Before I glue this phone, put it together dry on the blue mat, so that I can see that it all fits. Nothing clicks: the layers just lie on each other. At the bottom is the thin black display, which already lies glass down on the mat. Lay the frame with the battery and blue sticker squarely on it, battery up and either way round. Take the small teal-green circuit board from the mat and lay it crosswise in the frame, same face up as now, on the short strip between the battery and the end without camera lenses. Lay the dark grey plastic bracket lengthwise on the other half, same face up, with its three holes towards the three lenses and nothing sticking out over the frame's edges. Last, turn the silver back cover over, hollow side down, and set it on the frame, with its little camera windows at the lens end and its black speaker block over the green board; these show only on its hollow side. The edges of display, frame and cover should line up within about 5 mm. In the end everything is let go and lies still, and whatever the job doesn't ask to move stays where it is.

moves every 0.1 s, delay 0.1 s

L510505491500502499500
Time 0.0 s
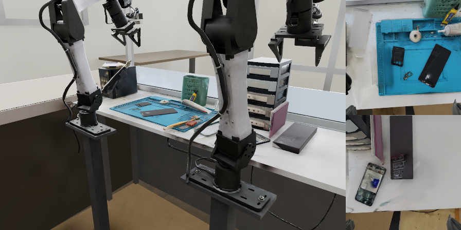C520 R585526431529590534575501434092 L453523548534587537575499433092

L519510483501503499500
L525514475501503499500
L525513472501501499500
L523513472502499498500
L514509482501497499500
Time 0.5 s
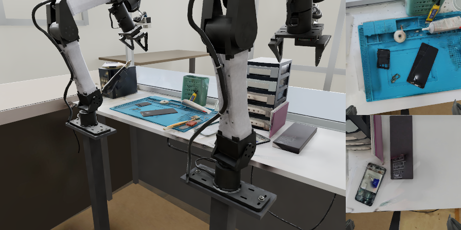C520 R585526431529590534575501434092 L464528539538586533568499427092

L513510483501496499500
L518511481502497499500
L523515475
L513510484501496499500
L513509486502496499500
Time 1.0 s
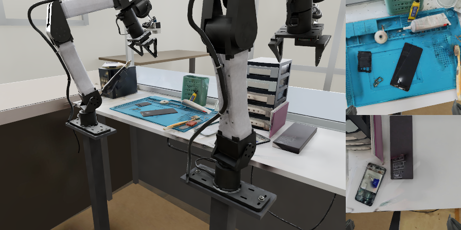C520 R585526431529590534575501434092 L475534528540586532565498424092

L518511483502497499500
L524514477502498499500
L516512486501497500500
L516515487501496500500
L520516484502497500500
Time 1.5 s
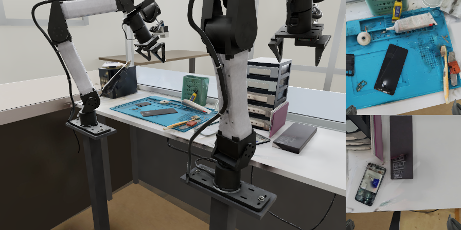C520 R585526431529590534575501434092 L483538520542585532564497423092

L525519478
L517515486502497501500
L517515487502497500500
L521514484502498499500
L526518479
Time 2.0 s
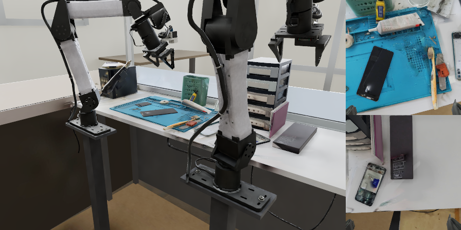C520 R585526431529590534575501434092 L493542511544584532562497422092

L517517486502498501500
L517515486502498501500
L521514484503498500500
L527517478503499499500
L521511486502498499500
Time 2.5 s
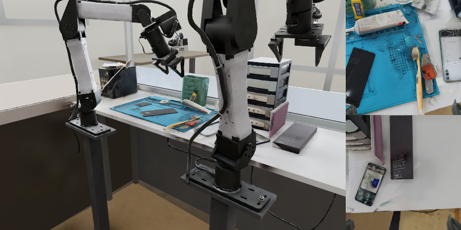C520 R585526431529590534575501434092 L502550502543585531560498420092

L520507486502498498500
L525506484502499497500
L533508477503500496500
L524505485502499497500
L524505485502499497500
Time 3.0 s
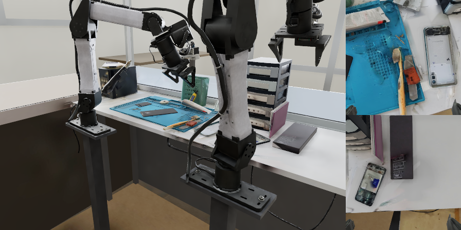C520 R585526431529590534575501434092 L512557493543585530558499419092

L528504483502499496500
L533508476503500496500
L523507483503500497500
L524506484502499497500
L528504483502499496500
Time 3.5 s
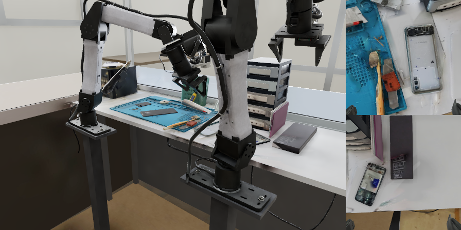C520 R585526431529590534575501434092 L521563484544584530556500417092

L534508477502500495500
L524508483502500497500
L524508484502500497500
L528506482502500496500
L534510476503501496500
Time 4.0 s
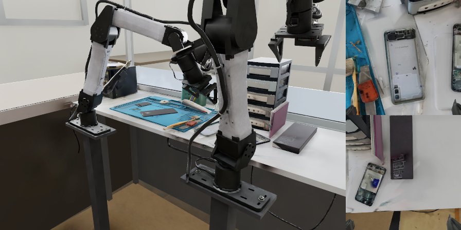C520 R585526431529590534575501434092 L532568475547583529554499416092

L524509482503500497500
L524510483502500497500
L528508482502500496500
L534511477502501496500
L524510482502501498500
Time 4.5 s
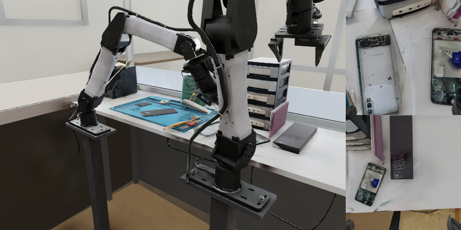C520 R585526431529590534575501434092 L542573467549582529552499415092

L523512483502501498500
L527511482502501497500
L530514478503501497500
L520514483503501499500
L516515487503501499500
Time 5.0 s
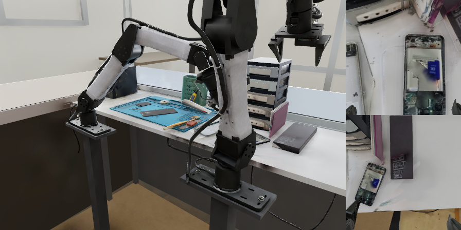C520 R585526431529590534575501434092 L553580459552581527549498413092

L516511491503501498500
L517511492503501498500
L515512492503502499500
L511509494503502499500
L507508497503501499500
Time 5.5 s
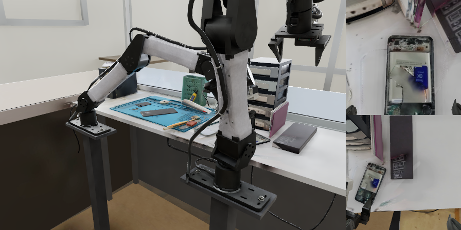C520 R585526431529590534575501434092 L558585455553581526548497412092

L505507499503501499500
L506508500503501499500
L506509501503501499500
L506511502
L505512502
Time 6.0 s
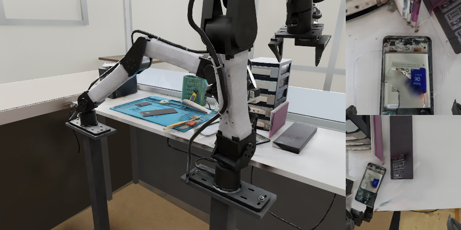C520 R585526431529590534575501434092 L560587454553580526547497412092

L504511503
L502509503503500501500
L501507503
L502505502
L502504502
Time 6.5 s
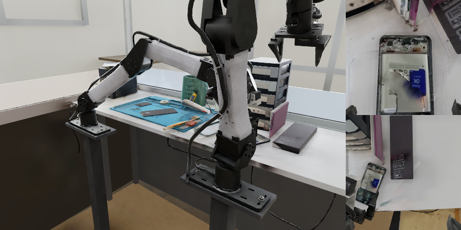C520 R585526431529590534575501434092 L560589454554580526547497412092

L502503502
L502503502
L502503502
L502503502
L501503502
L501503502
L501503502
L501503503
L501503503
L501503503
L501503502
L501503502
L501503502
L501503502
L501503503
L501502503
L501501502
L501500502
L502500502
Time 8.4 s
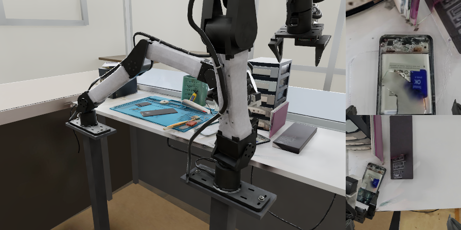C520 R585526431529590534575501434092 L561590454553580527547498412092

L501500502
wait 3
L507504506502499498500
L514508510503498497500
L512515510503498498500
L506518511503498500500
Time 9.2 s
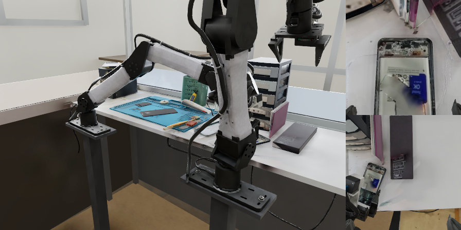C520 R585526431529590534575501434092 L562592454554579528547499412092

L502516510502498501500
L500514508
L500515507
L498517507
L497516508502499503500
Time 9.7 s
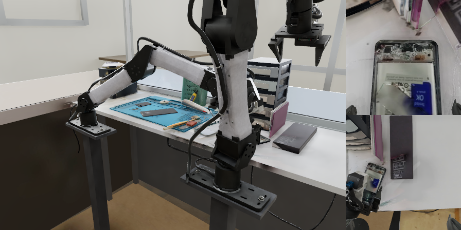C520 R585526431529590534575501434092 L564596455555578529548500412092

L497513505501500503500
L498508502499500502500
L499504499498500501500
L499503498
L499503498
L499503498
L499503498
L499503498
L499503498
L499503498
L499503498
L499503498
L500503498
L499503498
L500502498
L500503498
L500502498
L500502498
L500502498
L500503498
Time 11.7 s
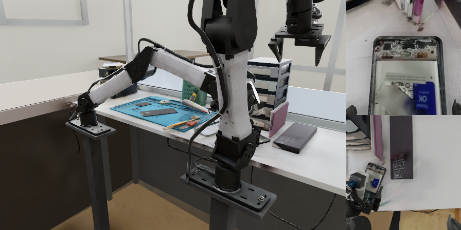C520 R585526431529590534575501434092 L564598456554579530547501412092

L500502498
L500502498
L500502498
L500502498
L500502498
L500502498
L500502499
L500502499
L500502500
L500501500
L500500500500500500500
L500500500500500500494
L500500500500500500494
L500500500500500500488
